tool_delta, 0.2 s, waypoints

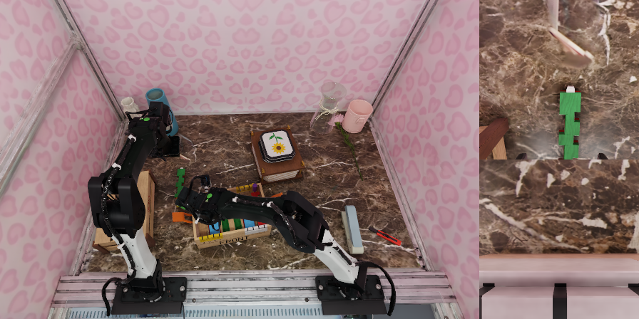R -120 894 386, -10 90 43, 98 2 19, 51. L -263 790 557, -2 95 31, 100 1 3, 45. Camera 940, -2 83 55, 100 2 0

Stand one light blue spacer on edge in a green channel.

R497503513499498499501 L506501480499504501501
